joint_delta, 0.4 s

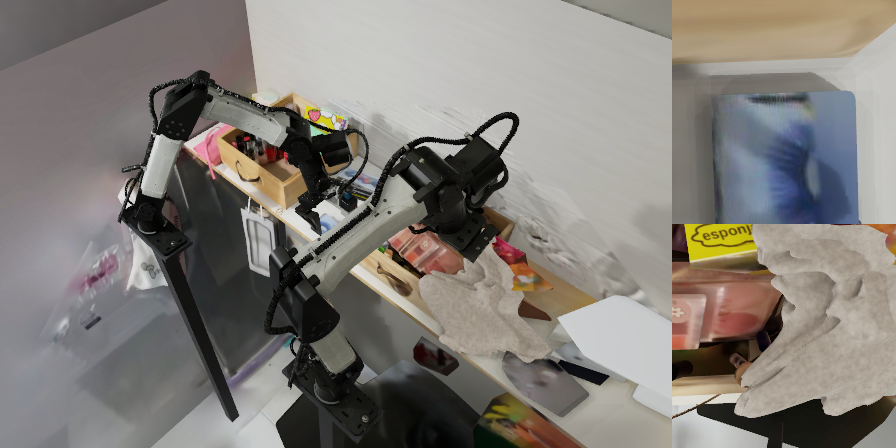R joints -14 76 97 -84 -6 -11, 269 -358 306, 47 -1 -88, -3 -100 0, 94. L joints -42 117 86 -42 18 47, 298 -28 56, 0 -41 -91, -100 3 -1, 88. Camera -293 -592 1014, 47 44 -77, 68 -73 0

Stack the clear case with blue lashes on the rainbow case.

L499537478546499483501
